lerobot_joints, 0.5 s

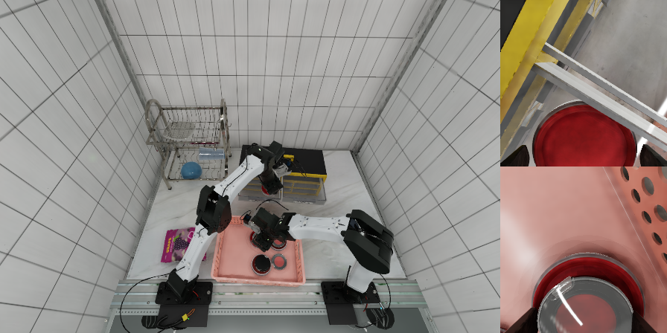R joints 59 101 58 -26 1 2, 196 20 32, 19 30 -93, 84 -55 0, 61. L joints -38 134 135 -76 7 24, 387 -29 140, 12 -24 -96, -89 -45 0, 86. Camera -124 68 886, 64 0 -77, 0 -100 0
{"right_j1.pos": 59.1, "right_j2.pos": 100.7, "right_j3.pos": 58.2, "right_j4.pos": -25.9, "right_j5.pos": 0.9, "right_j6.pos": 2.2, "right_grip.pos": 67, "left_j1.pos": -38.4, "left_j2.pos": 133.7, "left_j3.pos": 134.6, "left_j4.pos": -75.8, "left_j5.pos": 6.5, "left_j6.pos": 23.9, "left_grip.pos": 93}

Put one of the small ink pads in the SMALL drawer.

{"right_j1.pos": 51.8, "right_j2.pos": 81.8, "right_j3.pos": 58.9, "right_j4.pos": -43.9, "right_j5.pos": 0.5, "right_j6.pos": 1.0, "right_grip.pos": 55, "left_j1.pos": -35.5, "left_j2.pos": 125.4, "left_j3.pos": 133.7, "left_j4.pos": -79.1, "left_j5.pos": 7.9, "left_j6.pos": 28.6, "left_grip.pos": 92}
